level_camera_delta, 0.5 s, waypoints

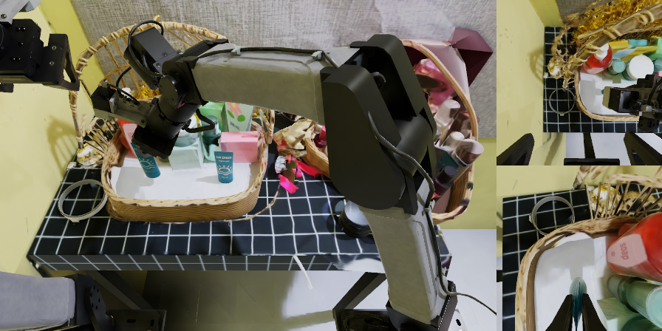R -201 427 382, -59 80 10, 15 -1 99, 10. L -296 253 353, 0 89 45, 100 0 1, 92. Camera 555, 0 78 62, 100 0 0

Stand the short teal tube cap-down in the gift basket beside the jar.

R476526494497492500490
